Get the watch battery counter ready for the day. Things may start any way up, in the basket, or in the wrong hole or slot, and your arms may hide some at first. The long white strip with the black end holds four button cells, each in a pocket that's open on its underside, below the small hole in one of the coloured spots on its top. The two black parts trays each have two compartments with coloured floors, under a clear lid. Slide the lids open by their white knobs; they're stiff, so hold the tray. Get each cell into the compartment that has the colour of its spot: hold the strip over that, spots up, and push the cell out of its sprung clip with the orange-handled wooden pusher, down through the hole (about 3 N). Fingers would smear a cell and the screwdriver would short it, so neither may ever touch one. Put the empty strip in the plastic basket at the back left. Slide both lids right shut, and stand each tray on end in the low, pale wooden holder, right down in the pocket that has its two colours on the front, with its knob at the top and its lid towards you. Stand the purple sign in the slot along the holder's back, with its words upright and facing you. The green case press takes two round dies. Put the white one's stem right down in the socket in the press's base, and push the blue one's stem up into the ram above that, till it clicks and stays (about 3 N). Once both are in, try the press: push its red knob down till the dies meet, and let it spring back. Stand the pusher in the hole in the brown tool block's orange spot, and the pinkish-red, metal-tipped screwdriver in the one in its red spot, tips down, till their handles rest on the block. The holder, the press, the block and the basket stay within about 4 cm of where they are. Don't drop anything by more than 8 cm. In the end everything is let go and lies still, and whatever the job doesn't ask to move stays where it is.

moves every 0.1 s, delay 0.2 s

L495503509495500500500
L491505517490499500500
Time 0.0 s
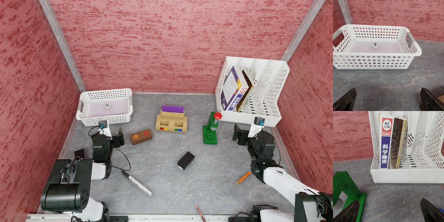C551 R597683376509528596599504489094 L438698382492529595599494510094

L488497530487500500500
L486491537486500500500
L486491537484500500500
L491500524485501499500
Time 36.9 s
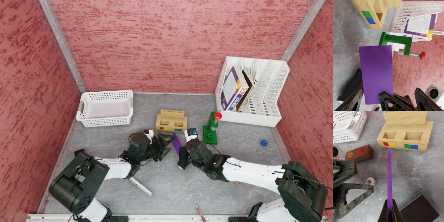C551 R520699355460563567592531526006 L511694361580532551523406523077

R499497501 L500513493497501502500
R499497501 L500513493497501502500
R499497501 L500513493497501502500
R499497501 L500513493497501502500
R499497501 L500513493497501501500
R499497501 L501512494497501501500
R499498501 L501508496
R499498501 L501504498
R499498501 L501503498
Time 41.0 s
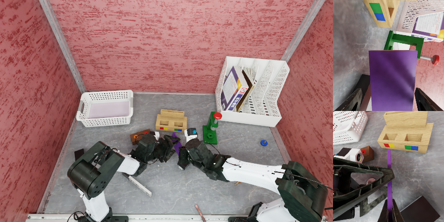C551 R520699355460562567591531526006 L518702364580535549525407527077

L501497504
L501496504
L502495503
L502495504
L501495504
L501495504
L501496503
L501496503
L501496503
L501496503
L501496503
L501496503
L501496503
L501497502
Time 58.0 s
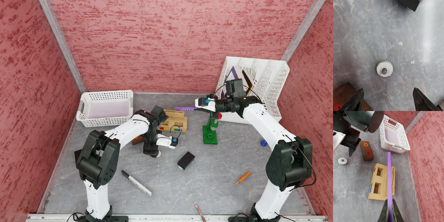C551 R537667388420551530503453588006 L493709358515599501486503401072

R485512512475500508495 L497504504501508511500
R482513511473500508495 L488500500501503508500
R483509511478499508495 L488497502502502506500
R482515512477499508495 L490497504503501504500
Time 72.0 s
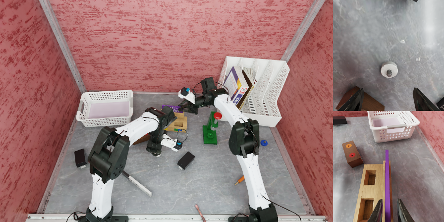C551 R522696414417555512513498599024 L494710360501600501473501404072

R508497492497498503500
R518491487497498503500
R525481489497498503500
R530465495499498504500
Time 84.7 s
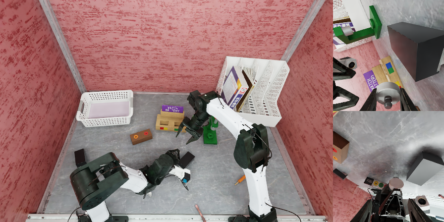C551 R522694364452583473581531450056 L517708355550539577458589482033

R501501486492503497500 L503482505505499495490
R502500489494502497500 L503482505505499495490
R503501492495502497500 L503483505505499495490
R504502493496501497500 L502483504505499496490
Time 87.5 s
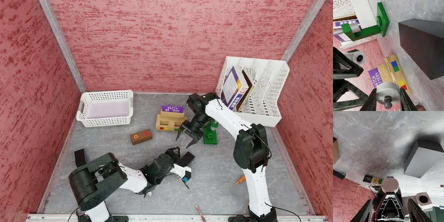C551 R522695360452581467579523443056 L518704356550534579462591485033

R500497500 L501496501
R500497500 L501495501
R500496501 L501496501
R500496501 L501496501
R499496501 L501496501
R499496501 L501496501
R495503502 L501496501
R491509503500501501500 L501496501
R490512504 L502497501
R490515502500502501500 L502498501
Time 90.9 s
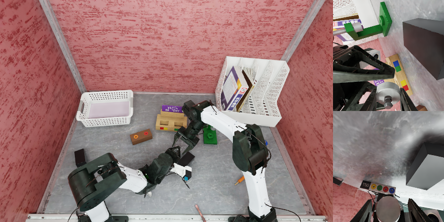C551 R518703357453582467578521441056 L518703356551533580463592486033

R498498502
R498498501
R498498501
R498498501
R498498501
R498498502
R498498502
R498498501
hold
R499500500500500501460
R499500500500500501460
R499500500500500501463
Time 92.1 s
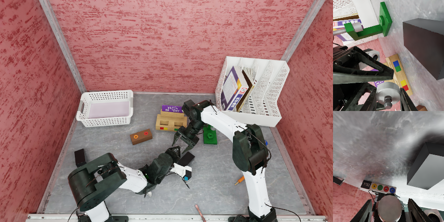C551 R517703357452582467578522441047 L518703356551533580463592486033

R499500500500500501468
R499500500500500501468
R499500500500500501468
hold
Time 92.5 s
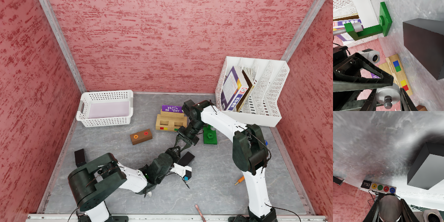C551 R517703357452582467578522441033 L518703356551533580463592486033

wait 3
L500500500500500501518
L500500500500500501518
L500500500500500500516
R502501499
R503501498 L499502499
R504501498 L499502499
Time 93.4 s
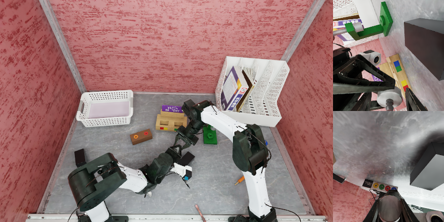C551 R516703358450581468577525442033 L518703356551533580463592486050

R503501498 L493501492
R503501498 L487500485
R509501510506498497490 L484496478
R515502521513496496490 L485491475
R516505527521494495490 L489495482
R517507531526493494490 L490504490498498503500
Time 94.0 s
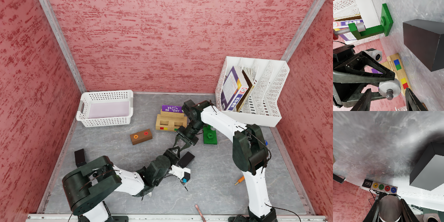C551 R517703358451581468578525442033 L516701352552531579465593487050

R518507527529493493490 L490513495497498505500
R519508523530493493490 L490515495497498506500
R521506518532495492490 L491513495498499505500
R521502517533496492490 L491513495498499505500
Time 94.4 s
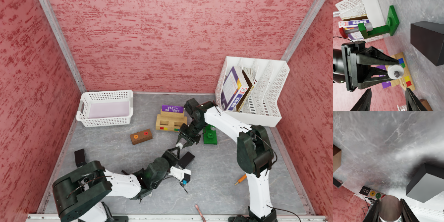C551 R521704363455587483582533452033 L516697350553529580467594488050

R520498517534498492490 L492512495498499505500
R517495517535499493490 L493511495498499504500
R516495518535499493490 L493511495498500504500
R515494519535500494490 L493511496498500504500
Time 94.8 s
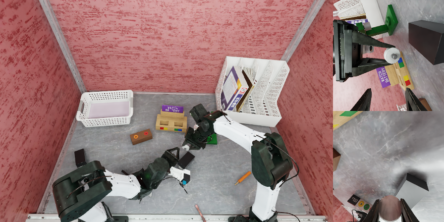C551 R529705361461592504585538464033 L516698350552529580466593488050

R515493522536501495490 L493511496498500504500
R515491522536501495490 L493511495498500504500
R516490524536502495490 L493511495498500504500
R515487526536503495490 L493511496498500504500
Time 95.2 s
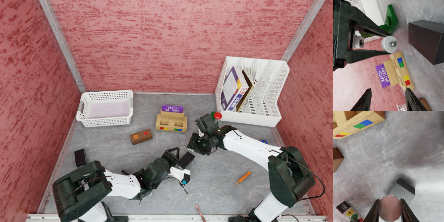C551 R534706359464589528587543476033 L516698350552529580466593488050

R517487528536504494490 L493510496498500504500
R518486528536505494490 L493511496498500504500
R520487529537506492490 L493510495498500504500
R521487529537506491490 L494510495498500504500
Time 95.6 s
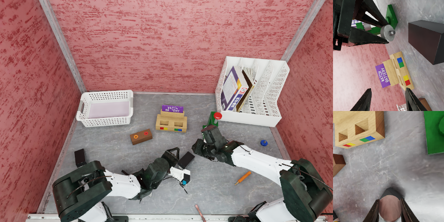C551 R540706360468580551589544487033 L516698350552530580466593488050

R522487532536504488490 L493510496498500504500
R524486534535503487490 L493510496498500504500
R526483537534502484490 L493510496498500504500
R529485537531503482490 L493510495498500504500
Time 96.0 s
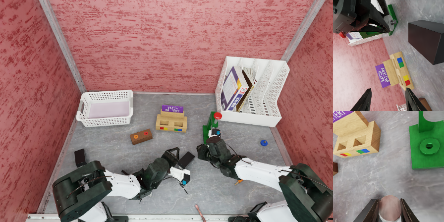C551 R547709362475566570593538498033 L516698350552530580466593488050

R532482535530505481490 L493511495498500504500
R531478531530507481490 L494509496498500504500
R530478528531510482490 L496506497499500503500
R529480526531512483490 L496505497
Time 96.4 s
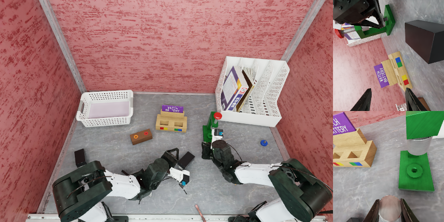C551 R554709369483551584597522506033 L515699350552531580465593487050

R524486528526512487490 L496504497
R520487529523510491490 L496504497
R515485529520509495490 L496505497
R510483524516507498490 L496504497
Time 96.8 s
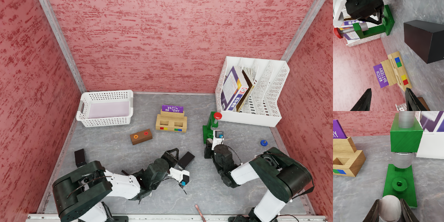C551 R560711374494536593600504505033 L515699350552531580464593487050

R507481523513506500490 L496504498
R507483521511506500490 L496504498
R508490519507506500490 L496504497
R507497516505505499490 L496504497
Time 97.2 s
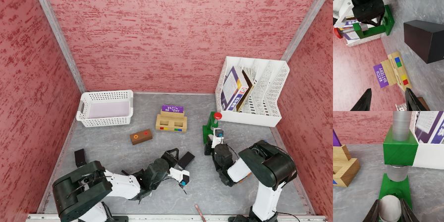C551 R562709380497526596600501503033 L515699350552531580464593487050

R507498515504504499490 L496504497
R507500516503504499490 L496504497
R506500516503504499490 L496504497
R505499512503503500490 L496504498
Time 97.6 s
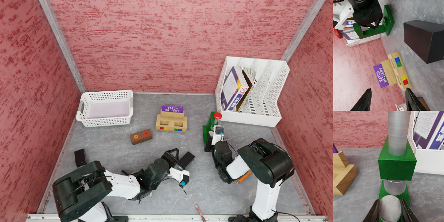C551 R563709383499524597600501501033 L515699350552531580464592487050

R504501508502503499490 L497503499
R504502506502503499490 L499502499
R504502506502503499490
R505502506502503499490
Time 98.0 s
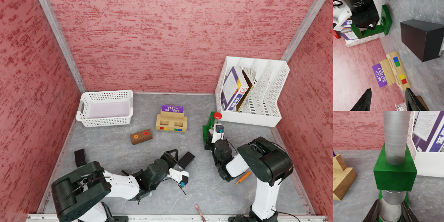C551 R563708385499523597600502501033 L514700349551533579463592486050

R504501506502503499490
R504501506503503499490
R505501506502503499490
R505500506503503499490
R505499506503503499490
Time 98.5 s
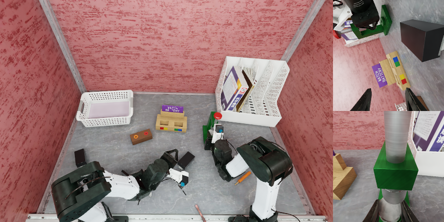C551 R563708385499523597600501501033 L514700349551533579463592486050

R505499506503503500490
R504499506503503500490
R505499506503503500490
R505499506503504500490
R505499506503504500490
R505499506503504500490
R505499506503504500490
R505499506503504500490
R505498505503504500490
R505497504503503500490
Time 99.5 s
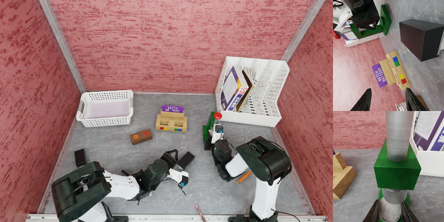C551 R563709386499523597600501501033 L514700349551533580462592486050

R504496502
R503498502
R502499501
R502499501
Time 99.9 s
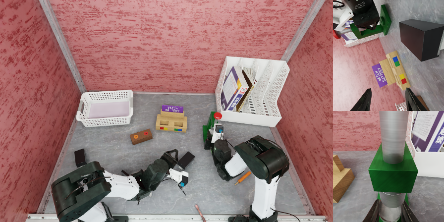C551 R564709386500521598600502499033 L514700349551533580462592486050

R502499501
R502503501499501499490
R503505501
R503508501498501499490
R504511500497501499490
R503508501
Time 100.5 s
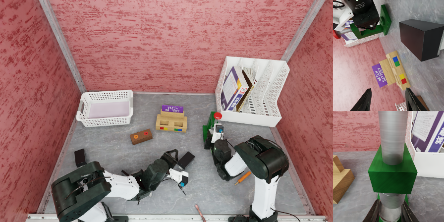C551 R564709387501521598600501499033 L514700349551533580462592486050

R502505501
R501503501
R501503500
R501504500
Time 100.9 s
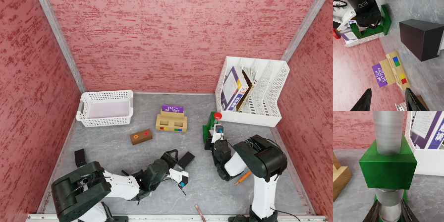C551 R565711387501523597600501498033 L514700349551533580462592486050

R501504500
R501504500
R501503500
R501503500
R501503500
R501503500
R501502500
R501502500
hold
R500502500
R500502500
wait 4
R500502500
R501502500
R501502500
R501502499
R500502499
R500502499
R500505499
R500508499
R500509499
R500507500
R499506500
R500506500
R500508499
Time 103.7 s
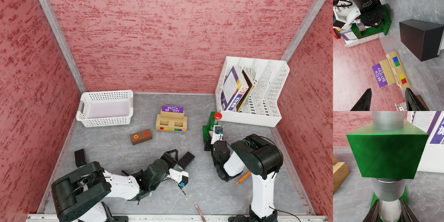C551 R565714387502524597600500498033 L514700349551533580462592486050

R500500500
R500500500500500500490
hold
hold
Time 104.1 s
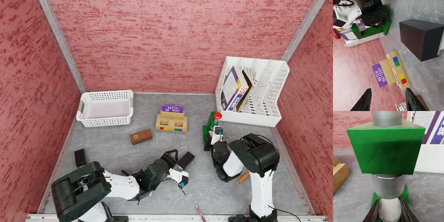C551 R565714387501522598600501498033 L514700349551533580462592486050

R500503499
R500506498
R500506498
R500509498
R500512497498500499490
R500514497497500499490
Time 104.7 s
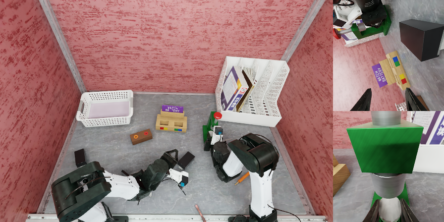C551 R565714387501521598600502498033 L514700349551533580462592486050

R500517497495500498490
R501520496493500497490
R501521496492500496490
R501521496492500496490
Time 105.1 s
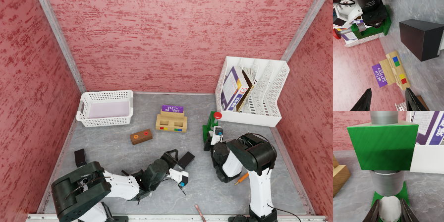C551 R565714387502519598600502498033 L514700349551533580462592486050

R501521496492500496490
R501518496493500497490
R501514495494500498490
R501514495494500498490
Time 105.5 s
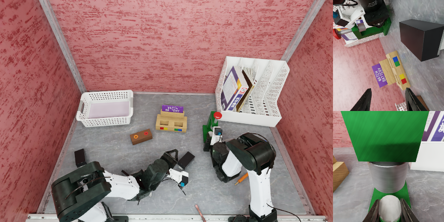C551 R565716387502521598600501498033 L514700349551533580462592486050

R501514495494500498490
R501514495494500498490
R501514495494500497490
R501514496494500498490
R501506498497500499518
R500499500499500500518
R500500500499500500517
R499494501
R500487487503499501500
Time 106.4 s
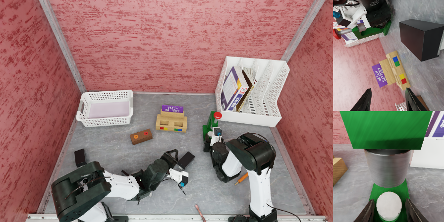C551 R565718387502524597600500498050 L514700349551533580462592486050

R500482473503499501500
R502482474503500501500
R509480475504502502518
R519480478504505502518
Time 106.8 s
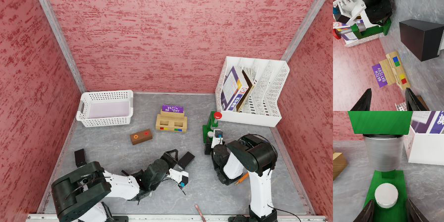C551 R566718382502527596600498498050 L514700349551533580462592486050

R521481479504505502509
R527482487504508503500
R535485493504510503500
R544489493502513503500
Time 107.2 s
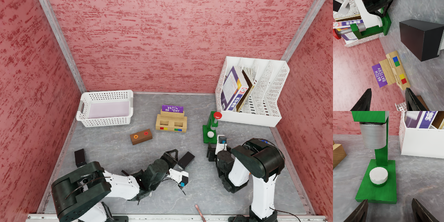C551 R570718374505530595600496496068 L514700349551533580462592486050

R532490495502510503500
R530489497502510504500
R534491497501511504500
R543494496499513504500
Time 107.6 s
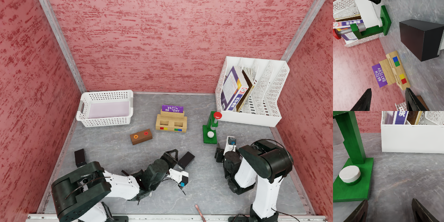C551 R582718371515533593599496485068 L514700349551533580462592486050

R532494496499509504500
R528495496499507504500
R530495495498507504500
R538496494497509504500
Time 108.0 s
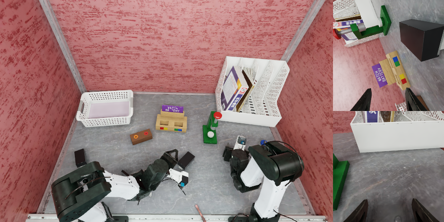C551 R594718371527536589596498471068 L514700349551533580462592486050

R528495496499506503500
R526496497498505503500
R529496497497505503500
R538492499498507504500
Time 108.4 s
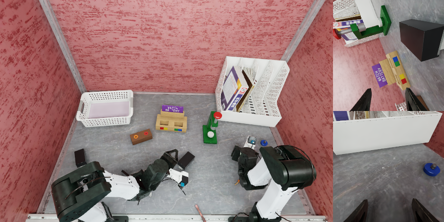C551 R606719369536541584592498461068 L514700349551533580462592486050

R528489502500505503500
R522488504500503502500
R518487505499502501500
R520484506500502501500
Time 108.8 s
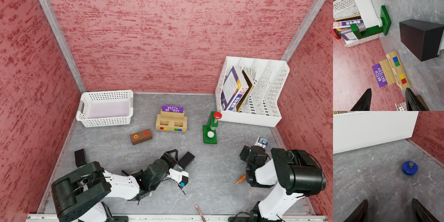C551 R618720366543547577588499452068 L514700349551533580462592486050

R519483506501502500500
R514486505
R511488505501499500500
R509486506502499499500
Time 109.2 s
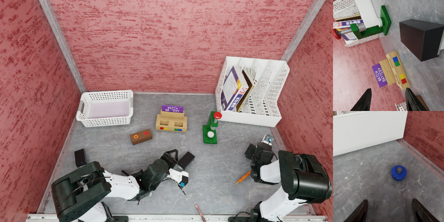C551 R625718367546551573585500447068 L514700349551533580462592486050

R508483508503499499500
R507482508504499498500
R508482508504499498500
R508482508505498498500
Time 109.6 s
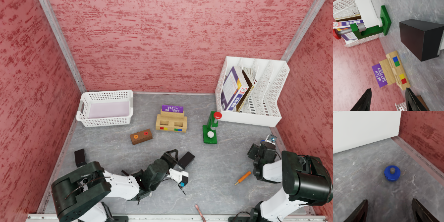C551 R628719366547554570584499445068 L514700349551533580462592486050

R506482508505498498500
R503482509506497498500
R501482509506497497500
R501482509506497497500
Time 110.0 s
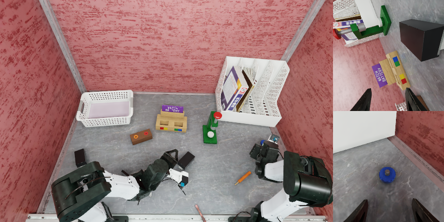C551 R630718366547555569583499444068 L514700349551533580462592486050

R501481509506498497500
R501481509506498497500
R501481509507498497500
R501481510507498497500
